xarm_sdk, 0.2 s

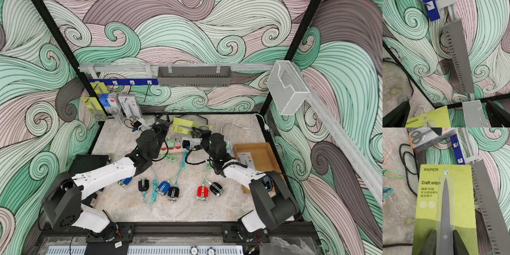R 406 -73 239, 81 57 -10, 27 -22 94, 20. L 411 68 310, 99 -15 -2, -2 -31 95, 95. Camera -108 -69 883, 64 1 -77, 0 -100 -1
right.set_servo_cartesian([406.1, -72.5, 238.8, 95.9, -19.7, 123.3])
right.set_gripper_position(175)
left.set_servo_cartesian([410.8, 68.5, 310.2, 91.5, -18.1, 81.0])
left.set_gripper_position(842)

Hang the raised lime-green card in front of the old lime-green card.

right.set_servo_cartesian([409.1, -44.4, 285.6, 83.1, -15.0, 129.1])
right.set_gripper_position(125)
left.set_servo_cartesian([412.1, 70.4, 311.0, 91.1, -18.1, 82.0])
left.set_gripper_position(848)
